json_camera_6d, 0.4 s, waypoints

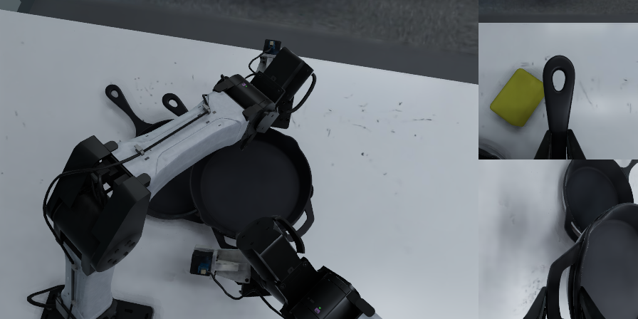R 2 149 688, -42 -11 90, 14 -99 -6, 33. L 54 -111 796, 12 -19 97, 98 17 -9, 16. Camera 811, 0 -36 -93
{"right": {"position": [0.002, 0.149, 0.688], "rotation": [-0.899, -0.100, -0.426, 0.137, -0.989, -0.057], "gripper": 0.033}, "left": {"position": [0.054, -0.111, 0.796], "rotation": [0.152, -0.966, -0.211, 0.981, 0.174, -0.090], "gripper": 0.016}}

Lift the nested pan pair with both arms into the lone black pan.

{"right": {"position": [-0.036, 0.097, 0.666], "rotation": [-0.780, 0.240, -0.579, -0.185, -0.971, -0.154], "gripper": 0.000}, "left": {"position": [-0.094, -0.181, 0.742], "rotation": [-0.201, -0.917, -0.345, 0.975, -0.221, 0.020], "gripper": 0.000}}
